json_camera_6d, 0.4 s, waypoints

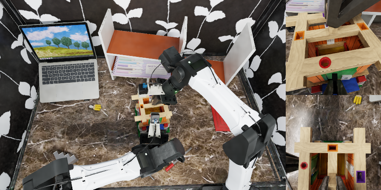R 46 27 692, -49 49 72, -16 -86 48, 12. L 43 122 707, 3 -52 85, 100 4 -2, 8. Camera 818, 1 -49 -87
{"right": {"position": [0.046, 0.027, 0.692], "rotation": [-0.857, -0.122, -0.500, -0.159, -0.861, 0.483], "gripper": 0.012}, "left": {"position": [0.043, 0.122, 0.707], "rotation": [0.022, -0.852, -0.523, 0.999, 0.036, -0.017], "gripper": 0.008}}

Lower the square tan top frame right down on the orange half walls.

{"right": {"position": [0.046, 0.030, 0.695], "rotation": [-0.855, -0.128, -0.503, -0.151, -0.866, 0.477], "gripper": 0.000}, "left": {"position": [0.043, 0.122, 0.707], "rotation": [0.022, -0.852, -0.523, 0.999, 0.036, -0.018], "gripper": 0.000}}
